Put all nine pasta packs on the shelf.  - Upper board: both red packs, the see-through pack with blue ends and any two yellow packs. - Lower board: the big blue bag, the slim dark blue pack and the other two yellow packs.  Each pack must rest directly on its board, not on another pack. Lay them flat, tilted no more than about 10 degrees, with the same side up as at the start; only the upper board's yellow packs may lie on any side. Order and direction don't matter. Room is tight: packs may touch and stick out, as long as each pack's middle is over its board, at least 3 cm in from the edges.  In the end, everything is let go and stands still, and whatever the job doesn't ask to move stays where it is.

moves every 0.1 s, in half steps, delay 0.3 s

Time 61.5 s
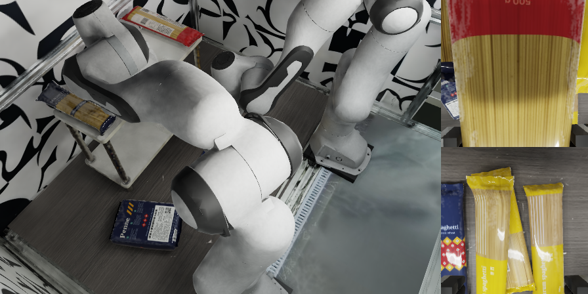C557 R515753438518598500550490586077e592622432 L442690413518598499550492586075e505622320

R515566451 L438468538
R507544465 L436468538
R498524478 L434466540500502500500
R491508487 L432464542
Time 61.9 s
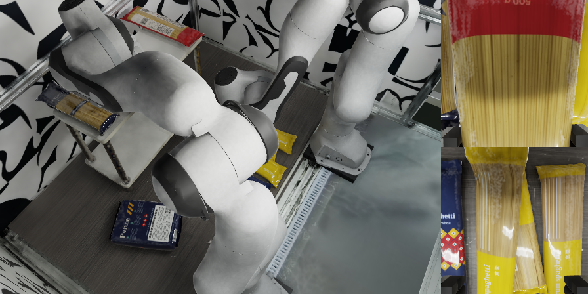C557 R518762432521598500549490586077e584623433 L432690421517599500550492586075e497625327

R489502489 L443462533
R489500491 L449462527
R489500491 L456460522
R491500491 L462458516
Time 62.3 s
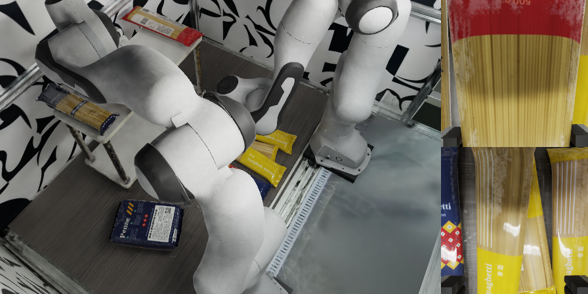C557 R520767430522597499549490586077e579624434 L421691429516599501550491586075e488628335

R493500491 L467456511498504498500
R494500495 L473456507
L480456502
L484456498
